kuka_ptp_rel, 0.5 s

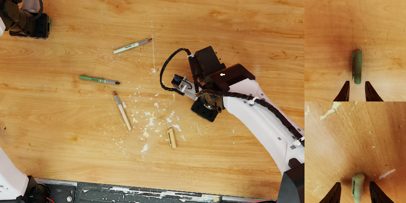R joints 28 110 73 -55 1 -35, 296 -144 17, -2 -2 -100, 90 -44 -1, 45. L joints 7 125 97 -46 2 7, 481 363 34, 29 0 -96, 1 -100 0, 26. Camera 157 -4 754, 18 2 -98, 9 -100 0

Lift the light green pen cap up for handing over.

R: PTP_REL {A1 0.01, A2 1.23, A3 -1.66, A4 2.85, A5 0.04, A6 -0.08}
R: GRIP(45.4)
L: PTP_REL {A1 -0.06, A2 -0.34, A3 2.60, A4 -3.19, A5 0.01, A6 -0.05}
L: GRIP(25.3)
